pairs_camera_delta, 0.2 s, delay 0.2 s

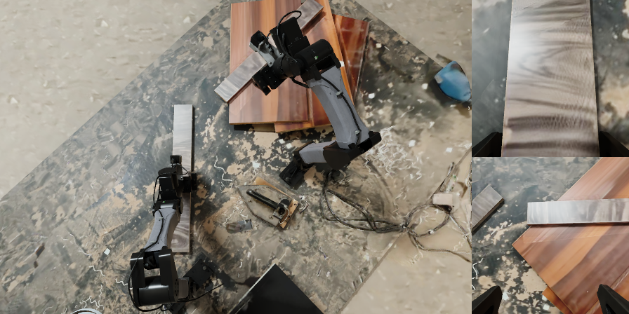R 94 -256 816, -33 -15 93, 71 -69 15, 92. L -216 68 1054, -1 -40 92, 100 -1 0, 92. Camera 1062, 0 -20 -98

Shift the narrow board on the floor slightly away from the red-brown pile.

L: position x=+1 y=+16 z=+19 rotation rx=-4.4 ry=+0.9 rz=-0.3
